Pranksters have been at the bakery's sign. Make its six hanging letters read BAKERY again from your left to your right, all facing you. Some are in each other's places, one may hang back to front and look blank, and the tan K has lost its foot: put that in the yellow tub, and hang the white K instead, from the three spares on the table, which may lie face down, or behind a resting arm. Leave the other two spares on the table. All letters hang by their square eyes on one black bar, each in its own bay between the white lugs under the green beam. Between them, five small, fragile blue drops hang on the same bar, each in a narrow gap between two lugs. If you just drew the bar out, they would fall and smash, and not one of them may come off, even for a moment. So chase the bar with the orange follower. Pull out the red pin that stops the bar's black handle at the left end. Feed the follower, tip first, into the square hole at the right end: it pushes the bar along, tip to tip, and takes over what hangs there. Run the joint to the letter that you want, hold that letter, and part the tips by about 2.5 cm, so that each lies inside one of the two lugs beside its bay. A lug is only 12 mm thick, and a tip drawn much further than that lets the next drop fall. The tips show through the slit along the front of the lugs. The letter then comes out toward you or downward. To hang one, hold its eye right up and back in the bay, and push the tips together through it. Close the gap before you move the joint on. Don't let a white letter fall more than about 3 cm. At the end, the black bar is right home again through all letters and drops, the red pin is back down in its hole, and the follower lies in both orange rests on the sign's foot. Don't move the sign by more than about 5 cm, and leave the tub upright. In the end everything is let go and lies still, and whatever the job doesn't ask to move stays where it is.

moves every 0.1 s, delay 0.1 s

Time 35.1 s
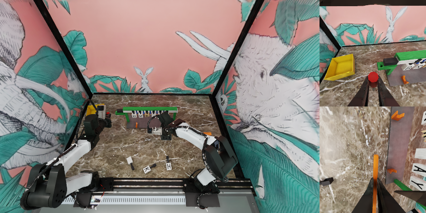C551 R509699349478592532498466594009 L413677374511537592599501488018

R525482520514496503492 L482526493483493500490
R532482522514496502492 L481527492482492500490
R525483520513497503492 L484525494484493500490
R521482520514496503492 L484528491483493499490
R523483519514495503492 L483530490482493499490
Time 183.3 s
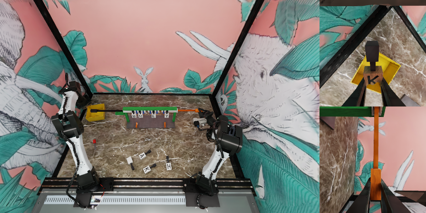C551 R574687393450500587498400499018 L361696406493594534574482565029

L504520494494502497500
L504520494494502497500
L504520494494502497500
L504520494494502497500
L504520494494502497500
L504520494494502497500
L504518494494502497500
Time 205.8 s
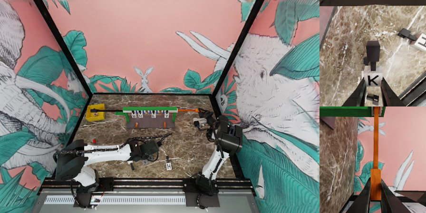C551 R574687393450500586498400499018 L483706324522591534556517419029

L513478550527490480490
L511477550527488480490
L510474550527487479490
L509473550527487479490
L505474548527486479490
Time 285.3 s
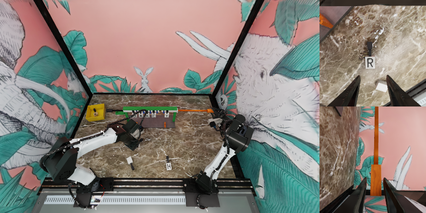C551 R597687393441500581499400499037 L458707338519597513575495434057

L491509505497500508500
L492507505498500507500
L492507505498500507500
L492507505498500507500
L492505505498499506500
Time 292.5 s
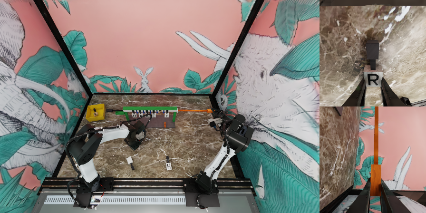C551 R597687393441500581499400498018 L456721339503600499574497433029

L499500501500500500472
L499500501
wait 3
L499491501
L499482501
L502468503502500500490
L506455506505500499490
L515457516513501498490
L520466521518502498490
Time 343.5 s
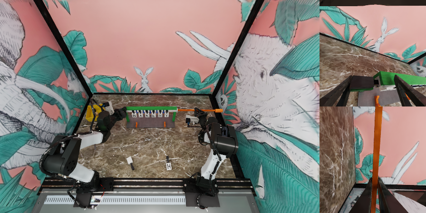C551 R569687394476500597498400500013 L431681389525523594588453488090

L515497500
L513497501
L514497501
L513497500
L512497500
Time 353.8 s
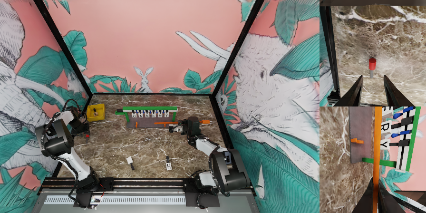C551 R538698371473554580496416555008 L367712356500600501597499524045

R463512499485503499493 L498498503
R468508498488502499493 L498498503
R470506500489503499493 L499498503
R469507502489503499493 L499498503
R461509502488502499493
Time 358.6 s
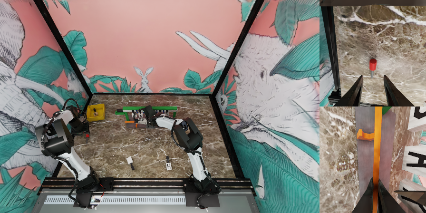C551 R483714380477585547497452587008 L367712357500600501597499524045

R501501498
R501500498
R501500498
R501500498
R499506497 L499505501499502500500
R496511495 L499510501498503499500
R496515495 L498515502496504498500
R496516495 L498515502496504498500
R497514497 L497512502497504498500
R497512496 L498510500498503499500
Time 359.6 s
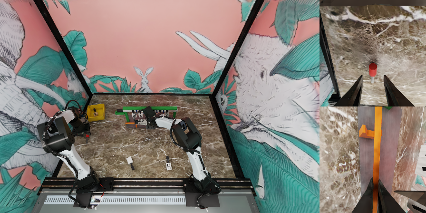C551 R483718380478586545496453588008 L367716357503600497598498521045

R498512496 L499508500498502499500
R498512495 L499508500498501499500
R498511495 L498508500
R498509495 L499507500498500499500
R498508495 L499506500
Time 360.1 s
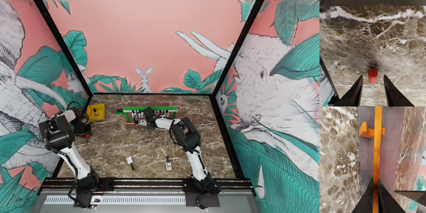C551 R482720380478586546497453588008 L367720357504600494598497520045

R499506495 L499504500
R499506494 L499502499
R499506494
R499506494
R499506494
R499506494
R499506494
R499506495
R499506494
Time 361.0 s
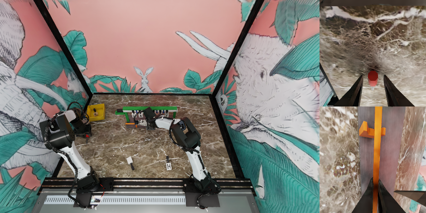C551 R483720380478586546497453588008 L366721358505600493598497520045

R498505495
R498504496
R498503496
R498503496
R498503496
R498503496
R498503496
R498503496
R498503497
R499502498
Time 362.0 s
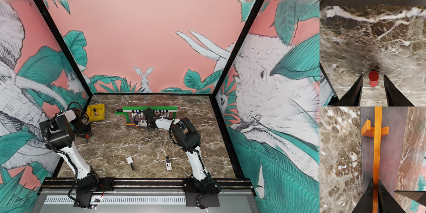C551 R482721379478586545496453588008 L366721358505600493598497520045

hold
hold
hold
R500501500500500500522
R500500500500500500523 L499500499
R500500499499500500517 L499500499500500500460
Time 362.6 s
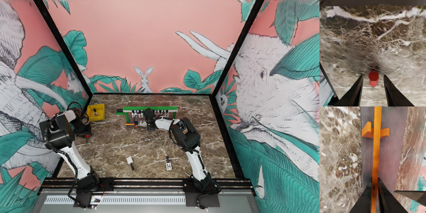C551 R481720381477585548497450587029 L366721358505600493598497520045

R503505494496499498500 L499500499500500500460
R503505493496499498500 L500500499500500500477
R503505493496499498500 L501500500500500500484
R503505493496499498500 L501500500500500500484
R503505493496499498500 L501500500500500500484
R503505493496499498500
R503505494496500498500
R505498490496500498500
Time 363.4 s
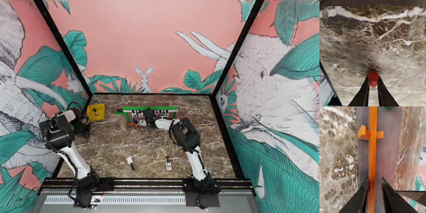C551 R481720381477585548497450587030 L366721357505600493598497520017

R508491487497500498500
R513479481497500498500
R517467475
R514467481
R516460486502501502500
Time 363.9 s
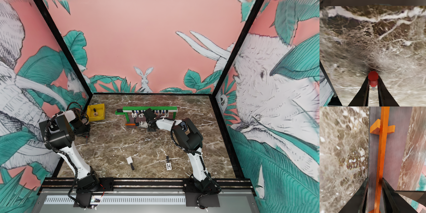C551 R486717374480588543494455589030 L366721357505600493598497520017

R522461486503501503500
R524466485502501502500
R529466487503501502500
R532467490504501503500
R534473492504502502500
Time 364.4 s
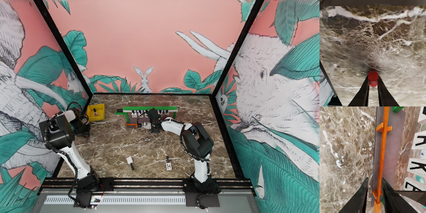C551 R493708366478588542493456590030 L366721357505600493598497520017

R531474494504501502500
R524476496504501502500
R522479495504501502500
R518482497504501502500
R516483498504501501500
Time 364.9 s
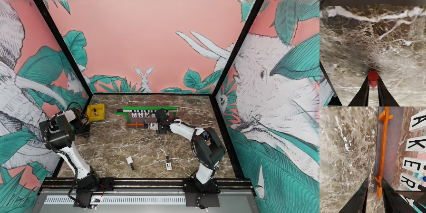C551 R502704362478588542494456589030 L366721357505600493598497520017

R514484500504501501500
R513485501503501502500
R513485501503501502500
R512485501504501502500
R511485500504501502500
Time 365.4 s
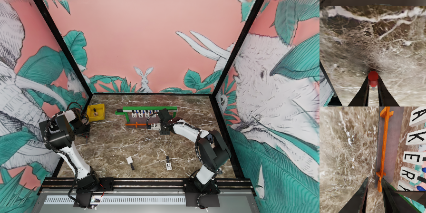C551 R507702360478588542494456590030 L366721357505600493598497520017

R511485500504501502500
R509486502504502502500
R507487504504502501500
R505489504504502501500
R504489504504501501500
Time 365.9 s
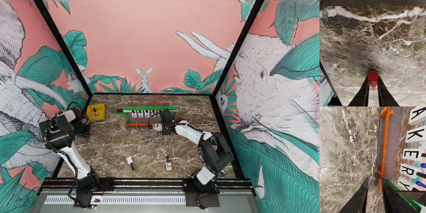C551 R508701359478588542494456590030 L366721357505600493598497520017

R504489505504502501500
R504489505504502501500
R504489505504502502500
R504489505504502502500
R504489505504502502500
R504489505504502502500
R504489505504502502500
R504489505504502501500
R502492505503501501500
R501495504
R501498504
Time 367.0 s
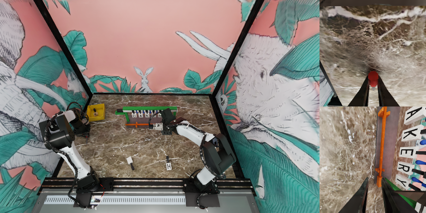C551 R509699359477587544495454589030 L366721357505600493598497520017

R500498503
R500498503
R500498503
R500498503
R500498503
R500498503
R500498503
R500498503
R499498503
R499498502
R499498502 L500491499
R499498502 L500482499
R499498502 L502467501502500501490
R499498502 L503453505504501502490
R499498502 L507450514512502505490
R499498501 L511456521517503507490
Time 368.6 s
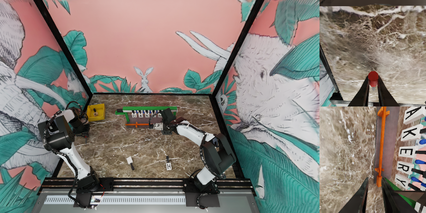C551 R509699360477587544495454588030 L367713357503600495598498519017

R499499501 L519467524521504508490
L521476526523504508490
L521478530526504508490
L519474536529504508490
L519469539532504508490
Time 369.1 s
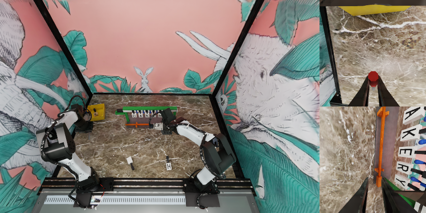C551 R509699360477587544495453588030 L377706361495598517599503511017

L519466541533504507490
L521464540534504506490
L521462540535504504490
L523459538535504503490
L524455538536505502490
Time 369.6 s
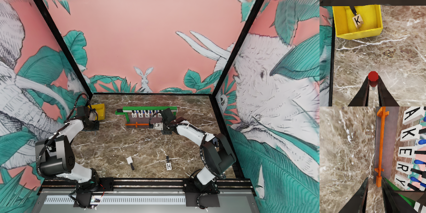C551 R509699360477587544495453588030 L386701366491590544600507505017

L526451537537505501490
L527448536537506501490
L528445534538506499490
L529443532538506498490
L529440528538506497490
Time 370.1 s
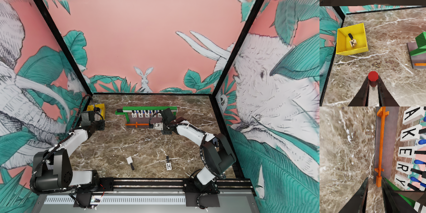C551 R509699360477587544495453588030 L398693371495569572600508499017

L530437526539507496490
L530434523540507495490
L531433520540508495490
L531431516539508494490
L529429514538508493490
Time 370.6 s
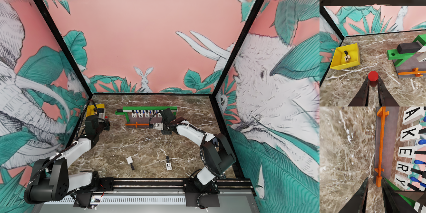C551 R509699360477587544495453588030 L408686373504547588600506492017

L526431511536507493490
L523433509534507493490
L521442514529506494490
L519449519524505494490
L515457519520504495490
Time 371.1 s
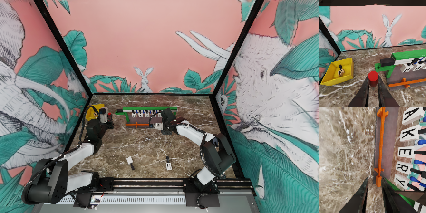C551 R509698360477586545495453588030 L417677375512524596599504486017

L511462519516503496490
L508460520515502497490
L507460520514502497490
L507461520513502497490
L507463519513502497490
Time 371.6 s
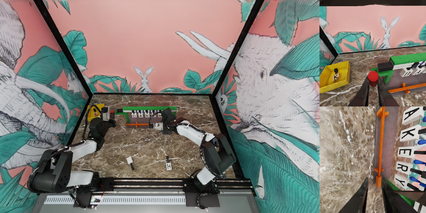C551 R509698360477586545495453588030 L419678379514521597599503485017

L507464516512502497490
L507465516512502497490
L507465517512502497490
L507465516512502497490
L507465514512502497490
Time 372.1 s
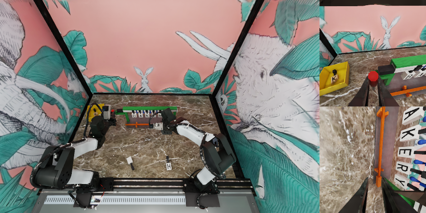C551 R509698360477586545495453588030 L419679381514522596599503485017

L506463511513502497490
L506462511513502497490
L506462511513502498490
L506462511513502498490
L506463511513502498490
L506463511513502498490
L506463511513502497490
L506463511513502498490
L505463511513502498490
L505463511513502498490
L506463511513502498490
L506463511513502498490
L506463511513502498490
L506463511513502497490
L505463511513502497490
L505466509512502498490
L504473507510502498490
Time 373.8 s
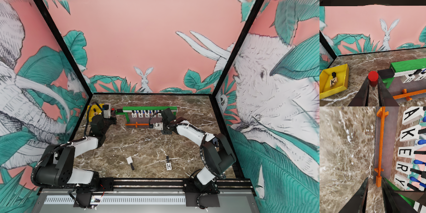C551 R509698360477586545495453588030 L420676383515519597599503484017

L504474507509502498490
L504474507509502498490
L503475507509501498490
L503475507509501498490
L503475507509501498490
L503475507509501498490
L503475506509501498490
L503475506509501498490
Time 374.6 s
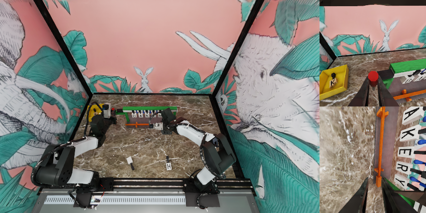C551 R509698360477586545495453588030 L420676383515518597599503484017

L503478505508501498490
L503481504506501499490
L503483504506501499490
L503483504506501499490
L502484504505501499490
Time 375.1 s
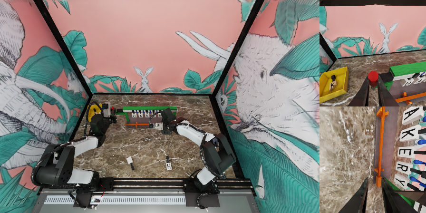C551 R509698360477586545495453588030 L420674384515516597599503484017

L502484504505501499490
L502484504505501499490
L502485503505501499490
L502486503505501499490
L502487503505501499490
L502487502505501499490
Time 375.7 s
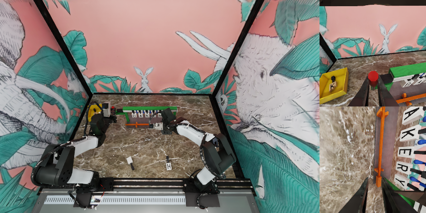C551 R509698360477586545495453588030 L420673384516515598599503484017

L502488502504501499490
L501489502504501499490
L501489502504501499490
L501489502504501499490
L501489502504500499490
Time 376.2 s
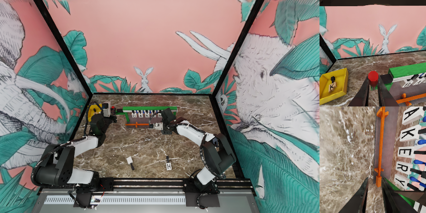C551 R509698360477586545495453588030 L421673384516515598599503483017

L501489502504500499490
L501490502504500499490
L500491502503500499490
L500491502503500499490
L500492502
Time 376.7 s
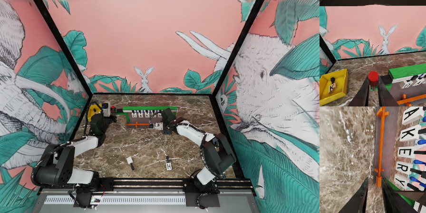C551 R509698360477586545495453588030 L421672384516514598599503483017

L500492502
L500493502
L500493501
L500493501
L500493501
L500493501
L500493501
L500493501
L500493501
L500494501
L501496501
L500497501
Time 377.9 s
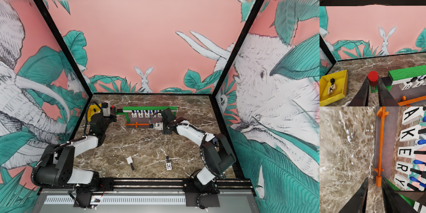C551 R509698360477586545495453588030 L421671385516512598599502483017

L500498500
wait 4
L501501503499500500506
L502504506
L502508507498500501500
L502512507496500501500
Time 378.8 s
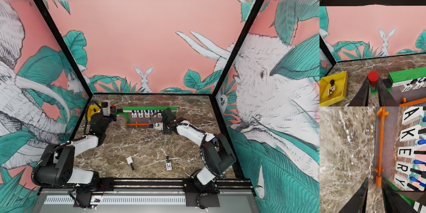C551 R509698360477586545495453588030 L421670386516511598599502483018

L502513505496500501500
L502512504496500501500
L502515502496500501500
L501516502495500501500
L501516501495500501500
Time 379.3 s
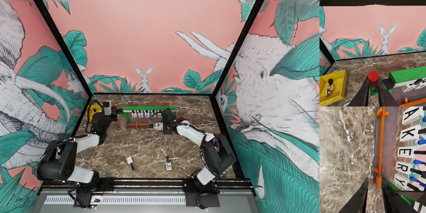C551 R509698360477586545495453588030 L421674387516515597599502483018

L501516501495500501500
L501514501496500501500
L501515500496500501500
L500517499495500501500
L500516498495500501500
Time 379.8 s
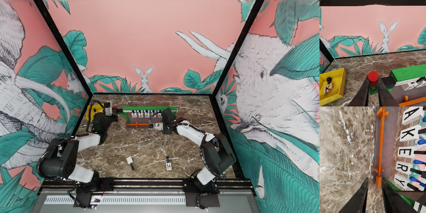C551 R509698360477586545495453588030 L422677388517517597598502483018

L500517498495500501500
L500519497495500501500
L500518497495500501500
L500515497496500501500
L500515497495500501500
